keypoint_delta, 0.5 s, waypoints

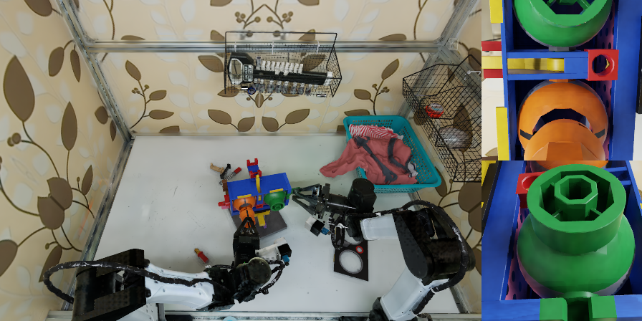R 162 738 460, -95 5 30, -1 -99 11, 29. L 11 722 353, 8 13 99, 3 99 -14, 36. Camera 893, -1 78 63, 100 2 0

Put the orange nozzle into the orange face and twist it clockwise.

R498495507503503509503494508 L500500500499466504501536495
